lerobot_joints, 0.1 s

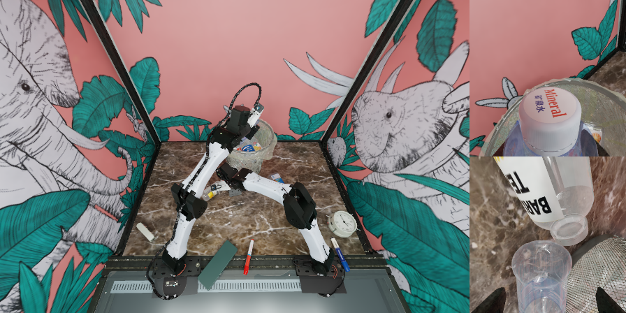R joints 52 127 105 -44 18 -56, 372 69 72, 47 10 -88, 85 20 48, 78. L joints -39 127 146 -42 -7 19, 519 -23 375, 82 -42 -38, -55 -76 -34, 53. Camera -101 61 890, 63 -1 -78, -1 -100 0
{"right_j1.pos": 51.6, "right_j2.pos": 127.2, "right_j3.pos": 105.0, "right_j4.pos": -44.3, "right_j5.pos": 18.5, "right_j6.pos": -55.7, "right_grip.pos": 87, "left_j1.pos": -38.6, "left_j2.pos": 126.5, "left_j3.pos": 146.2, "left_j4.pos": -41.6, "left_j5.pos": -6.8, "left_j6.pos": 19.5, "left_grip.pos": 58}

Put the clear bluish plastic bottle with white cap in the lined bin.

{"right_j1.pos": 51.3, "right_j2.pos": 128.2, "right_j3.pos": 103.6, "right_j4.pos": -42.2, "right_j5.pos": 18.5, "right_j6.pos": -55.5, "right_grip.pos": 87, "left_j1.pos": -38.6, "left_j2.pos": 125.7, "left_j3.pos": 144.2, "left_j4.pos": -40.8, "left_j5.pos": -6.6, "left_j6.pos": 19.3, "left_grip.pos": 52}
